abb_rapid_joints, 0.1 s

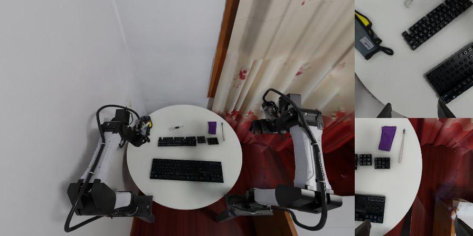R joints -12 77 99 -85 -7 -12, 275 -347 319, 46 2 -89, 3 -100 -1, 92. L joints 0 77 74 -66 17 34, 293 261 222, 36 -28 -89, -61 -79 0, 49. Camera -127 53 883, 65 1 -76, -1 -100 -2
T_ROB_R: MoveAbsJ [-12.3,77.3,98.6,-84.7,-6.5,-12.0], vmax, fine, tool0;
T_ROB_R: g_MoveTo 91.8;
T_ROB_L: MoveAbsJ [-0.5,76.7,74.3,-66.1,16.8,34.2], vmax, fine, tool0;
T_ROB_L: g_MoveTo 49.0;

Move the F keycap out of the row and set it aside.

T_ROB_L: MoveAbsJ [-3.4,79.2,71.8,-62.8,20.7,40.9], vmax, fine, tool0;
T_ROB_L: g_MoveTo 40.8;
